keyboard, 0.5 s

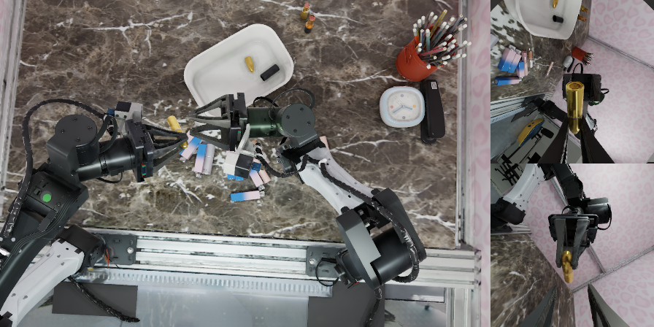R -90 745 145, -99 -10 -4, 7 -87 50, 43. L -118 729 110, 89 37 28, 18 -83 53, 16. Camera 998, 0 100 10, 100 0 0

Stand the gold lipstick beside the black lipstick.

R> a25 f4 q3 L> a1 f1 k1 x16
